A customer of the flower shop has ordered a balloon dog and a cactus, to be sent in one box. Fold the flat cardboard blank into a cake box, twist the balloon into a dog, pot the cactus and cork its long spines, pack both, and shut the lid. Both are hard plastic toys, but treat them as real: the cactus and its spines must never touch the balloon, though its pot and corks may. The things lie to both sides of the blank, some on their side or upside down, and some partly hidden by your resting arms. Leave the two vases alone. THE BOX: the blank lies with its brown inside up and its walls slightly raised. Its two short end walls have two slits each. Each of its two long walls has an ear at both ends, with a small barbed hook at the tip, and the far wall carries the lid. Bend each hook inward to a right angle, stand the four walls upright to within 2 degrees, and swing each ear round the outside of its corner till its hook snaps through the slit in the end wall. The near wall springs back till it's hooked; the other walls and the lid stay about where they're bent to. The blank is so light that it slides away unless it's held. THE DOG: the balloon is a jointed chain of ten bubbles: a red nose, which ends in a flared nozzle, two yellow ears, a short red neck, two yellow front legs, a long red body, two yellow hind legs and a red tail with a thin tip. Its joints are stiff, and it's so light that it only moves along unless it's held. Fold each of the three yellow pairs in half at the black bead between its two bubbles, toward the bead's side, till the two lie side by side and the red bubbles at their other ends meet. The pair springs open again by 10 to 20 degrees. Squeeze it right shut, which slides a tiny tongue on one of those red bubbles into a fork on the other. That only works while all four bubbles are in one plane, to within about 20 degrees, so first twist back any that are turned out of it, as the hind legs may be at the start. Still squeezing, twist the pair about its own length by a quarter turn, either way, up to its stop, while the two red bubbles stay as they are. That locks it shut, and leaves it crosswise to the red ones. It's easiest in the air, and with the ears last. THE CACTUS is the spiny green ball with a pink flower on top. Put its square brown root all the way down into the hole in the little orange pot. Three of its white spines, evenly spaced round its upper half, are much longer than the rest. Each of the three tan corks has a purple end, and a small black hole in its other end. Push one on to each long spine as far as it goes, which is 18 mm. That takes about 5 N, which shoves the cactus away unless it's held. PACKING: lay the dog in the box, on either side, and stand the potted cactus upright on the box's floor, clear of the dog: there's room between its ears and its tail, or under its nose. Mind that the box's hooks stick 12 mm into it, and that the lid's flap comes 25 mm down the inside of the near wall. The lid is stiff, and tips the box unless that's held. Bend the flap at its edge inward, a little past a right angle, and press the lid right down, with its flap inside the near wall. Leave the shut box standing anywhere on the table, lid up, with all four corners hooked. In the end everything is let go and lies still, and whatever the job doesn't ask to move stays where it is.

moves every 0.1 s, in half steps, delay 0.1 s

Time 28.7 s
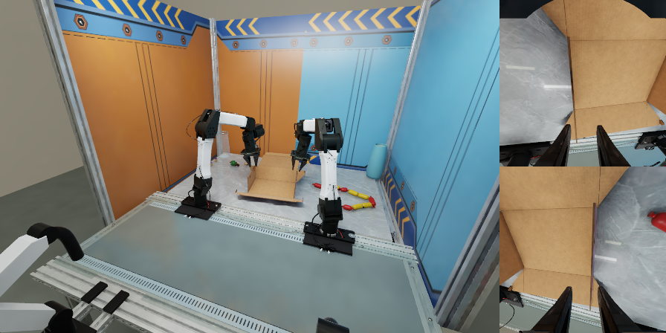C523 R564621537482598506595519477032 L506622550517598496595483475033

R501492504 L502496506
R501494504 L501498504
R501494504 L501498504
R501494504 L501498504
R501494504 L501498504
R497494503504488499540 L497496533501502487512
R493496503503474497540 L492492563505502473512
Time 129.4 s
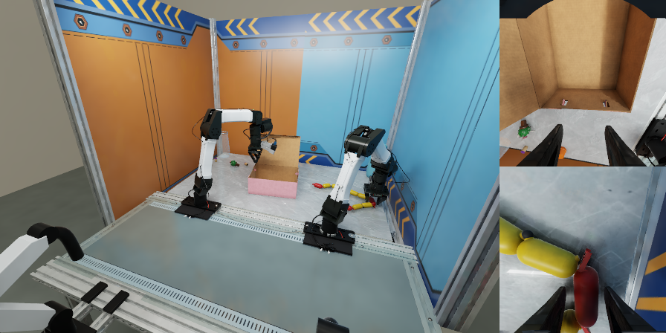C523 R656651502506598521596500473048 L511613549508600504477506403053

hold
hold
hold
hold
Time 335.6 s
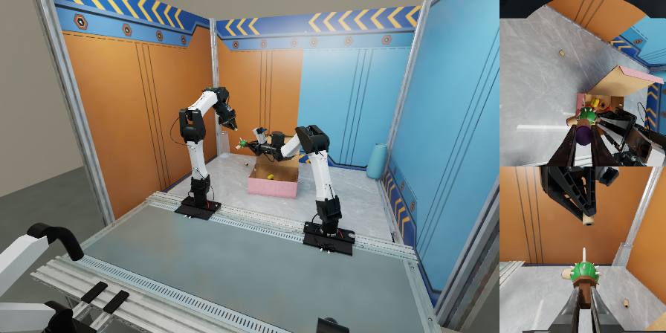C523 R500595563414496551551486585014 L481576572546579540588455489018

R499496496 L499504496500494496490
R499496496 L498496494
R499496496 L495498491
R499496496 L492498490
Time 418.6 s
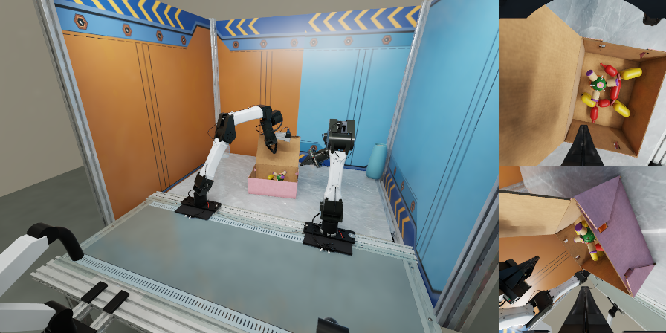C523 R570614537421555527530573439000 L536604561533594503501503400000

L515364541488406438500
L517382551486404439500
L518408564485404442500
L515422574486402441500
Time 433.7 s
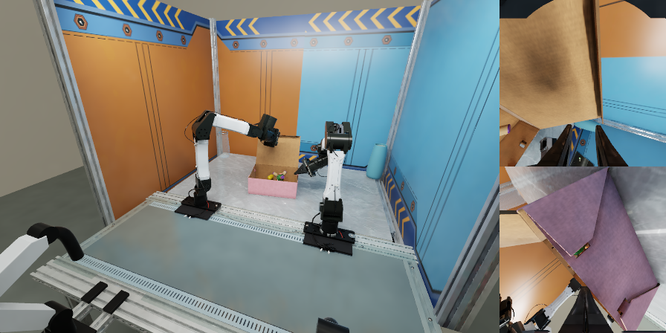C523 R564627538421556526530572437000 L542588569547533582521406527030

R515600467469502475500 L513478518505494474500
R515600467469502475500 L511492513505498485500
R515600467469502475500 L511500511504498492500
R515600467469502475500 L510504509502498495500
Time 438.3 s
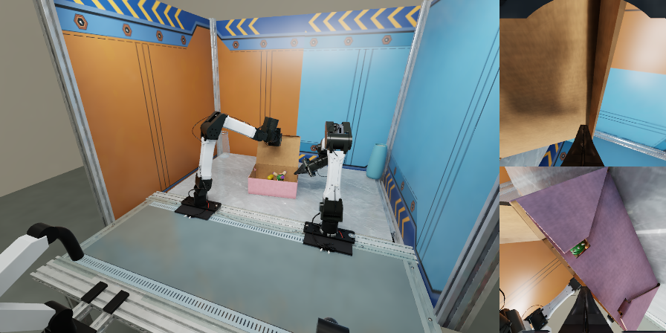C523 R564627538421556526530572437000 L547589582546525585507403525000

R518600468469502473500 L510482452522508496500
R518600468469502473500 L500484438532506494500
R518600468469502473500 L492464428543504490500
R518600468469502473500 L485430431551502481500
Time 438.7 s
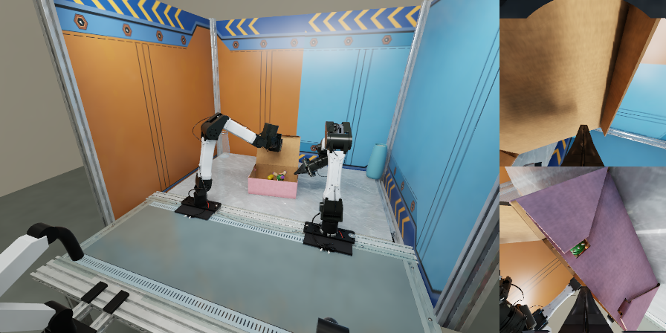C523 R564627538421556526530572437000 L548597576548522585512402519000

R518600468471502474500 L478408436557498474500
R518600468471502474500 L477406438556498473500
R518600468469502473500 L479414455544496475500
R517600466469502473500 L479424461540496476500
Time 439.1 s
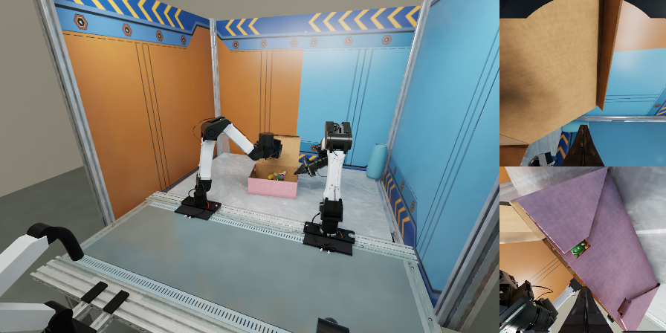C523 R564627538421556526530572437000 L547596566551502586508400497000

R517600466469502473500 L482436464535496480500
R518600468469502473500 L486458463531498486500
R518600468469502473500 L493476464526500490500
R518600468469502473500 L495480476519500493500
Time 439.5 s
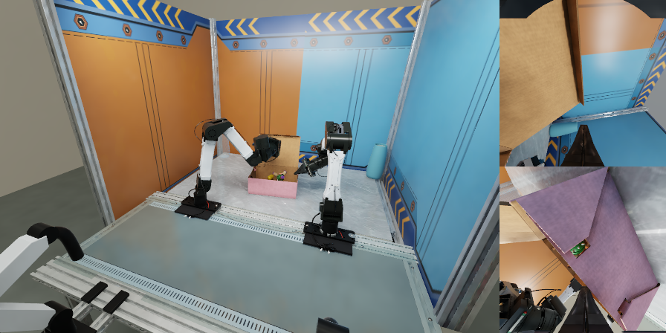C523 R564627538421556526530572437000 L544590561549484585500402481000

R518600468469502475500 L493466486515498490500
R518600468471502474500 L491452493511498485500
R518600468471502473500 L495460493508500488500
R518600468469502473500 L500472494506500493500
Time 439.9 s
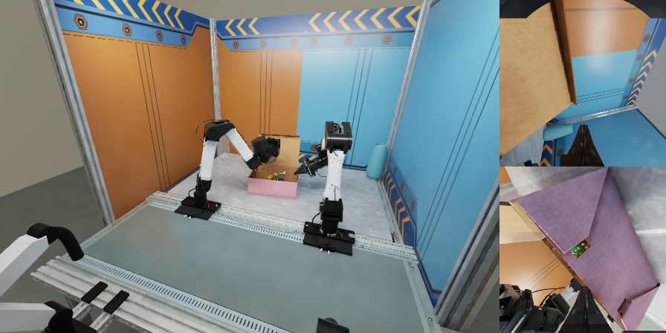C523 R564627538421556526530572437000 L543587560547476585496403475000

R517600466469502473500 L502478493
R518600468469502473500 L504482494
R518600468469502473500 L504482494
R518600468469502473500 L504484494
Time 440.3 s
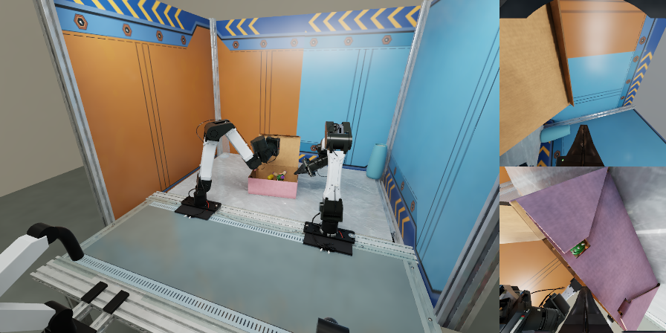C523 R564627538421556526530572437000 L542586560547475585495404474000

R518600468469502473500 L504484494
R518600468469502473500 L504484494
R518600468471502474500 L504484494
R518600468471502474500 L504484494
R518600468469502473500 L504484494
R517600466469502473500 L504484494
R518600468469502473500 L505484496
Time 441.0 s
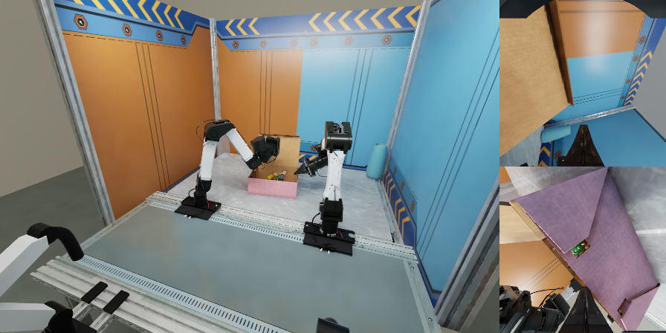C523 R564627538421556526530572437000 L542586560547475585495404474000

R518600468469502473500 L503486497
R518600468469502473500 L500492500
R518600468469502473500 L499494498
R518600468471502473500 L499494498
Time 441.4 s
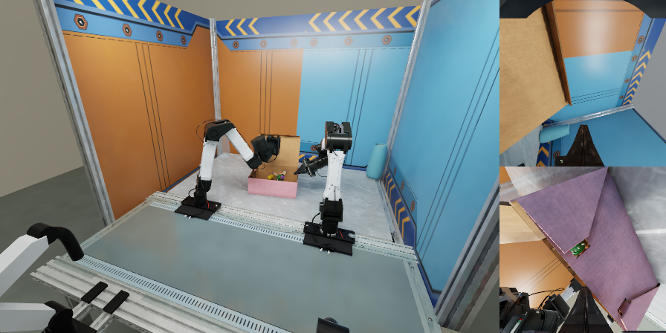C523 R564627538421556526530572437000 L543585559547474584495404473000

R518600468471502474500 L500494500
R518600468469502473500 L499494498
R517600466469502473500 L499494498
R517600466469502473500 L500494500
R518600468469502473500 L499494498
R518600468469502473500 L499496498
R518600468469502473500 L500496500
R518600468469502473500 L500494500
R518600468469502475500 L489506489498514518500
R518600468471502473500 L482516479497526537500
R518600468471502473500 L474528471495536555500
R518600468469502473500 L475540469494542564500
R517600466469502473500 L484564468493544573500
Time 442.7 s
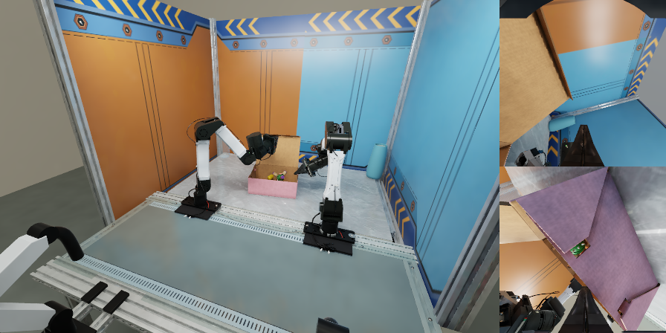C523 R564627538421556526530572437000 L538582556558480579504404473000

R518600468469502473500 L489590464492548582500
R518600468469502473500 L488602462490548587500
R518600468469502473500 L485604459488548588500
R518600468469502473500 L479600456487550586500
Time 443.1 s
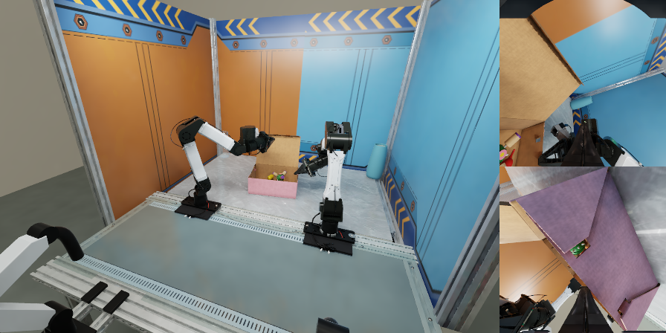C523 R564627538421556526530572437000 L534586553575502567529409470000

R518600468471502474500 L477586455489550583500
R518600468471502474500 L472574453489550579500
R516600468469502473500 L466572449490548576500
R517600466469502473500 L460576449488548577500
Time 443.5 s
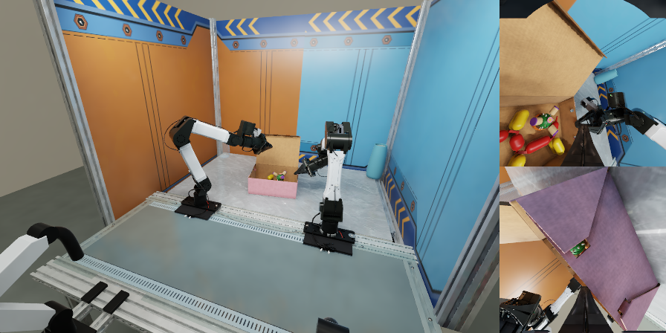C523 R564627538421556526530572437000 L531594549580534549554424464000

R518600468469502473500 L453576449488548577500
R518600468469502473500 L450578452489546579500
R518600468469502473500 L448588451487546580500
R518600468469502473500 L443594451486546582500
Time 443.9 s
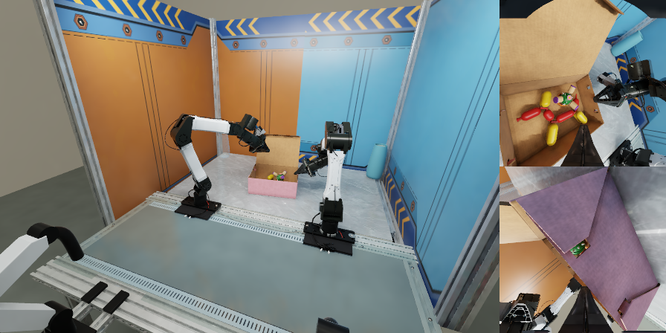C523 R564627538421556526530572437000 L526599544573561532567444452000

R518600468469502475500 L437592451486544582500
R518600468471502474500 L435584452487544580500
R516600468471502473500 L430580451487542580500
R517600466469502473500 L429576452487542580500
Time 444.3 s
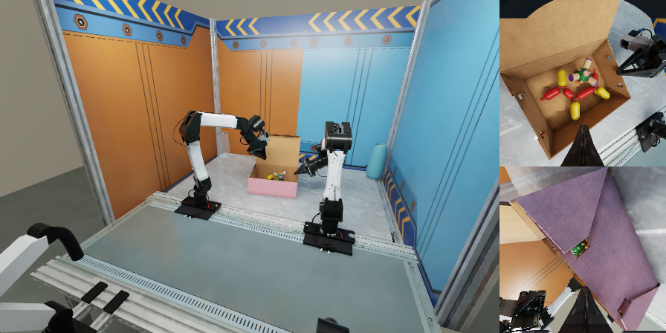C523 R564627538421556526530572437000 L521608540552584516571468438000

R518600468469502473500 L425572453490542581500
R517600466469502473500 L421568455490540583500
R518600468469502473500 L417566456490540583500
R518600468469502473500 L429548469492528565500
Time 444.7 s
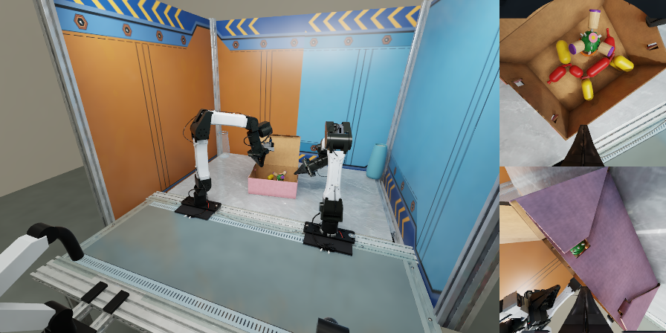C523 R564627538421556526530572438000 L516617534523597504563489423000

R518600468469502473500 L437530481495514544500
R518600468469502475500 L450512491495504527500
R518600468471502474500 L461506493497500520500
R518600468471502473500 L466506494496498517500
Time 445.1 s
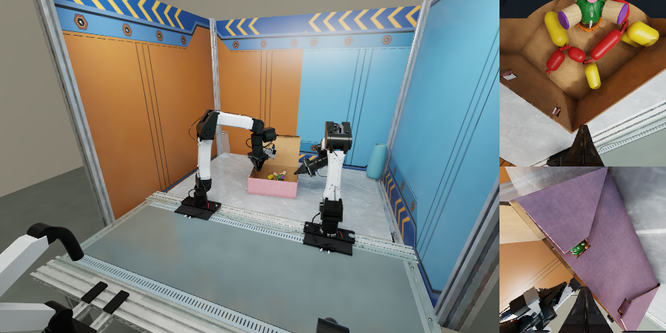C523 R564627538421556526530572438000 L513621532508600502556497417000

R518600468469502473500 L468506495497498516500
R517600466469502473500 L470506494497496516500
R517600466469502473500 L470506494497496514500
R518600468469502473500 L470506494497496514500
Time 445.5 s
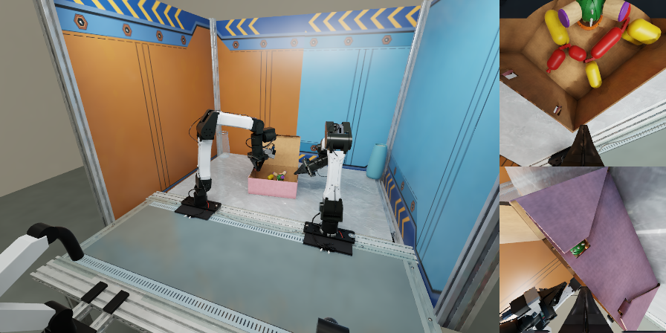C523 R564627538421556526530572438000 L512621532507600502556498417000

R518600468469502473500 L470506494497496514500
R518600468469502473500 L470506494497496514500
R518600468469502473500 L472506493497496514500
R518600468469502475500 L470506494497496514500
R518600468471502473500 L474506495497496514500
R518600468471502473500 L476506494496496512500
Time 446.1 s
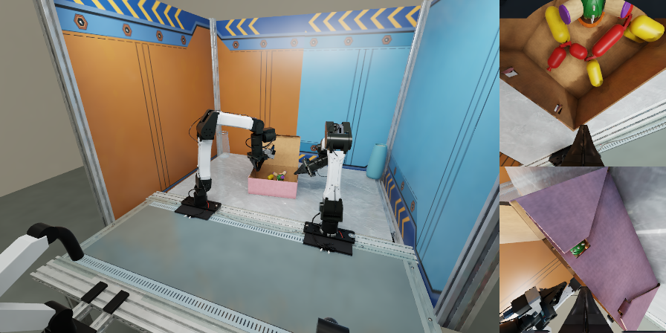C523 R564627538421556526530572438000 L512621531506600502556498417000

R518600468469502473500 L479506495496496512500
R517600466469502473500 L479506495497496510500
R517600466469502473500 L482506496497496510500
R518600468469502473500 L482504496497496510500
R518600468469502473500 L482506496497496510500
R518600468469502473500 L482506496497496510500
R518600468469502473500 L482504496497496510500
R518600468471502473500 L482506496497496510500
R518600468471502474500 L482506496497496510500
R518600468469502473500 L482506496497496510500
R517600466469502473500 L482504496497496510500
R517600466469502473500 L482506496497496510500
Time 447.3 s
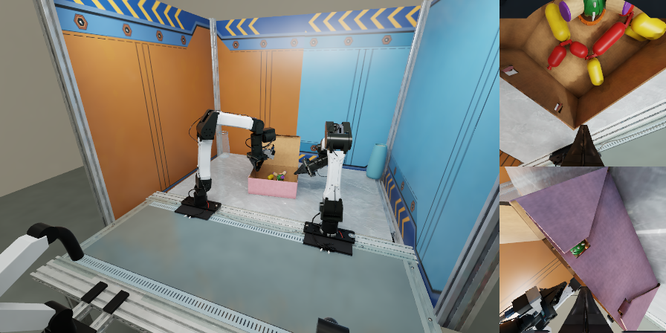C523 R564627538421556526530572438000 L511621531505600502556499417000

R518600468469502473500 L483504496497498510500
R518600468469502473500 L486504497496498508500
R518600468469502473500 L486504497496498508500
R518600468469502473500 L486504497498498507500
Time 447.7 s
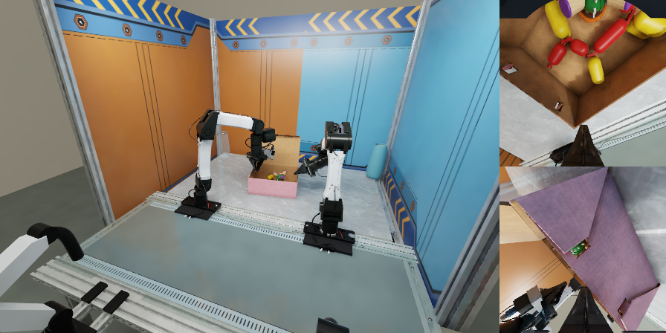C523 R564627538421556526530572438000 L510621531504600501556499417000

R518600468471502474500 L488504496498498507500
R518600468471502474500 L488504496498498507500
R518600468469502473500 L489504498498498507500
R517600466469502473500 L487504499498498507500
R517600466469502473500 L487504499498496507500
R518600468469502473500 L488504496498498507500
R518600468469502473500 L488504496498498507500
R518600468469502473500 L488504496496496508500
R518600468469502473500 L489504498496496508500
R518600468471502473500 L489504498498496507500
R518600468471502474500 L489506498498498507500
R518600468469502473500 L488506496498498507500
R517600466469502473500 L489506498498496507500
R518600468469502473500 L489506498498496507500
R518600468469502473500 L489506498496496508500
R518600468469502473500 L489506498496496506500
R518600468469502473500 L488506496496498508500
R518600468471502473500 L490506495498498507500
R518600468471502473500 L490506495498498507500
R518600468469502473500 L489506498496498506500
R517600466469502473500 L489506498496496508500
R514574475478502481500 L482522504498498507500
R509546484484502487500 L477540513498498507500
R505520490493500492500 L474550512496498508500
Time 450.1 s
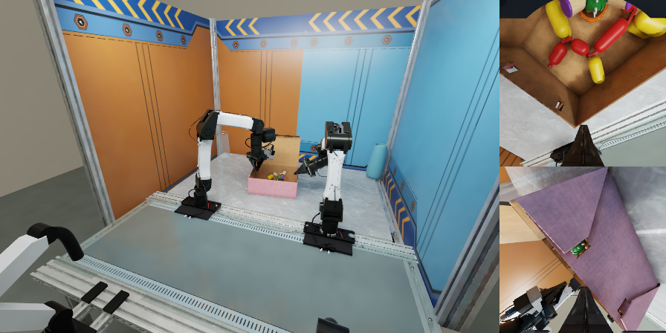C523 R564627538421556526530572438000 L510621531504600502556499417000

R501496497499500498500 L476552511496498508500
R506484498 L487546505
R509470495 L490546502
R514458497 L489536500
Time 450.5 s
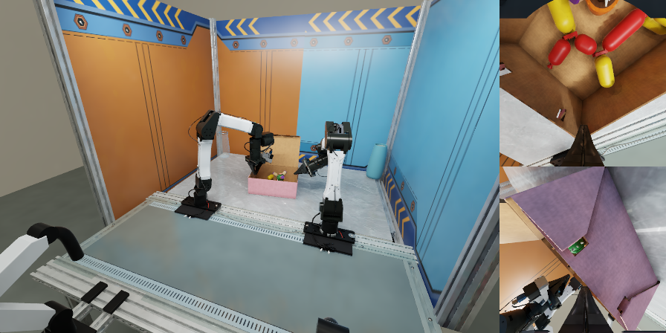C523 R564627537421556525530571436000 L508627533503600501556500417000

R517452494 L489526500
R512466493 L479520495
R505482492 L466520489496498506500
R502496493 L453518483496498508500
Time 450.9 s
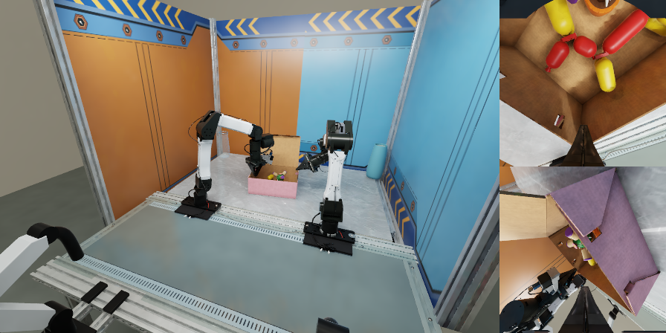C523 R566621537421556526530571437000 L508630533503600502556499417000

R500498496 L451508482
R480490486 L445498478
R457484476 L434498473
R440478465504500499500 L427502470
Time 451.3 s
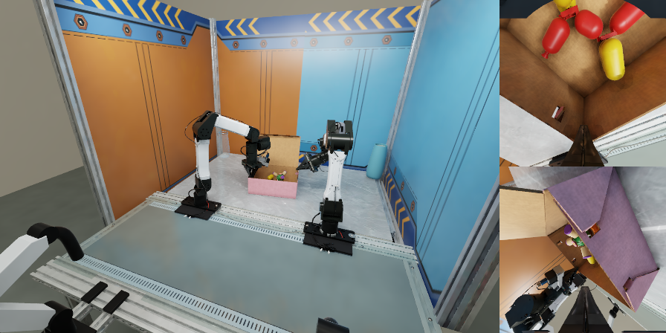C523 R565620536421556525530571436000 L503631530503600501556500417000

R430480462 L416506465496498508500
R435484469504502499500 L413512462495498510500
R437488474504504499500 L408516460492498514500
R442496477503506497500 L405516457491498516500
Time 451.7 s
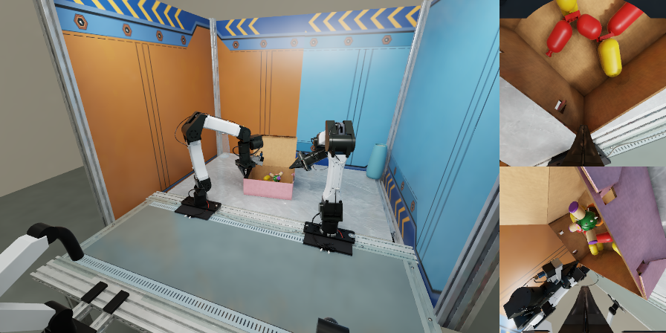C523 R554615528420554524531572438000 L495629527508600504556499417000

R446502482503508497500 L402516456491498516500
R468506495503508497500 L400516454491498516500
R488508509502508495500 L397518453490498519500
R500510517504508494500 L422510463488498519500
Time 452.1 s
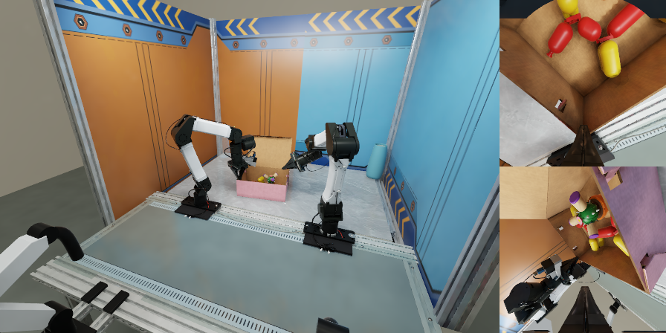C523 R545613523419554523531573438000 L487629524509599505556499417000

R503512514504506494500 L445502474489500521500
R502512512504504494500 L467488485490500519500
R504512509504504494500 L474476488490498519500
R504512509504504494500 L483472494493498515500
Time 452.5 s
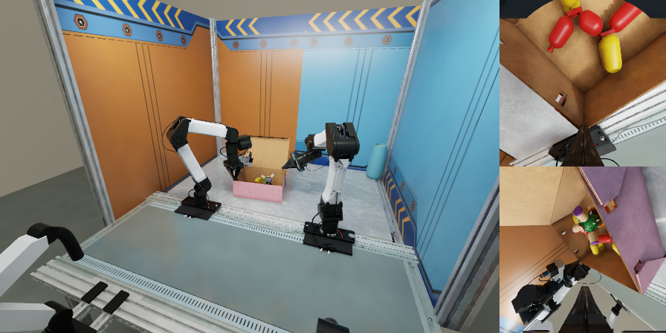C523 R545613524420554524530572438000 L481627521506600503556499417000

R504512509504504494500 L488474496493498511500
R503512507505504496500 L486480497495498510500
R503512507505502496500 L485484495495498510500
R503512507504502494500 L488486496495498510500
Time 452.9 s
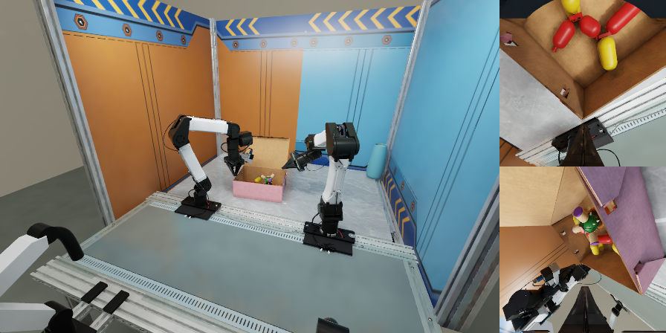C523 R545613524420554525530572438000 L482623521505600502556499417000

R501508508505502496500 L489486498495498510500
R501510508505502496500 L490486497495498508500
R501510508505502496500 L489488498496498508500
R501508508505502496500 L488494496496498508500
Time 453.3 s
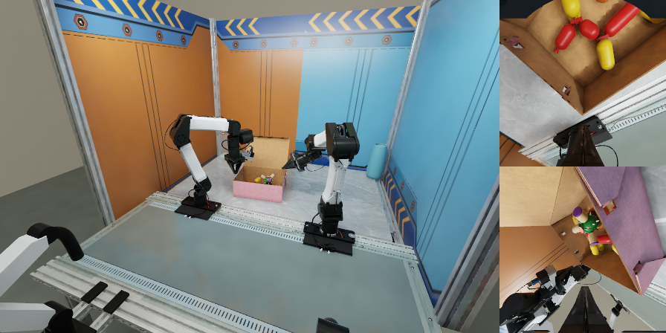C523 R545613524420554525530572438000 L483620522504600502556499417000

R500510506504502494500 L486498497495498508500
R500510506504502494500 L486502497495498508500
R503510507504502494500 L488502496496498508500
R503510507505504496500 L488502496496498508500
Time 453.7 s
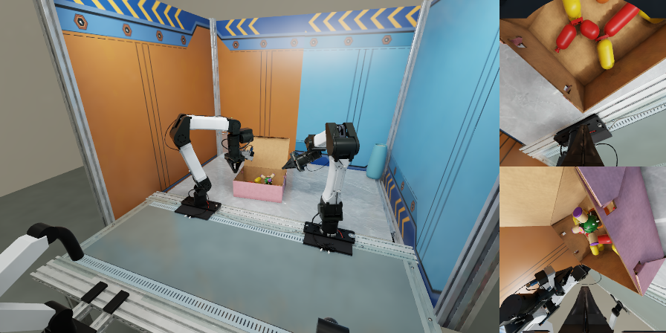C523 R545613524420554525530572438000 L482619522504600502556499417000

R503510507505504496500 L490502495496498508500
R503510507504502494500 L490502495496498508500
R502508506504502494500 L490502495496498508500
R502508506504502494500 L490502497496498506500
